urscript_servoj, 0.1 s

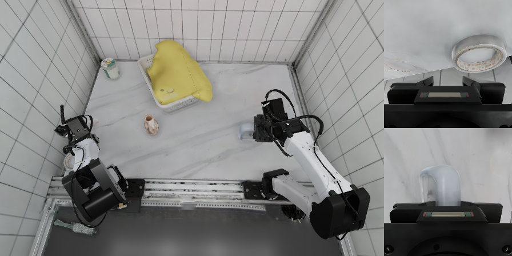R joints 15 52 39 -46 4 105, 230 -253 141, 52 7 -85, 85 -3 52, 42. L joints 36 55 20 -19 -19 -25, 160 488 71, 25 59 -77, -92 39 0, 47. Camera -200 3 887, 49 1 -87, 2 -100 0
servoj([0.2633, 0.9012, 0.6882, -0.8053, 0.0700, 1.8273]) # right
rq_move(143) # right
servoj([0.6287, 0.9615, 0.3455, -0.3360, -0.3398, -0.4379]) # left
rq_move(129) # left

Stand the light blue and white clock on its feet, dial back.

servoj([0.2620, 0.8956, 0.6651, -0.7642, 0.0674, 1.8278]) # right
rq_move(255) # right
rq_move(132) # left
